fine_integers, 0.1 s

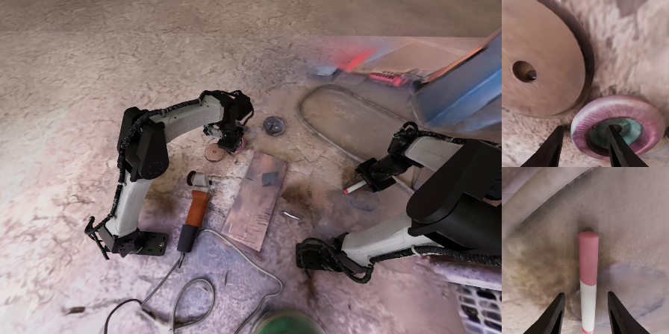R 259 -464 19, -1 -1 -100, -86 -50 1, 47. L 381 35 13, -1 0 -100, 95 -30 -2, 48. Camera 22 -81 626, 41 5 -91, 7 -100 -3
25863,-46356,1936,27147,-15588,-44,4668,38098,3461,1342,-25230,-18512,144,4849

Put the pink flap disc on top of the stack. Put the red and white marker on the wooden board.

25255,-45921,627,27262,-15649,-729,4622,38097,3461,1342,-25230,-18512,145,4811
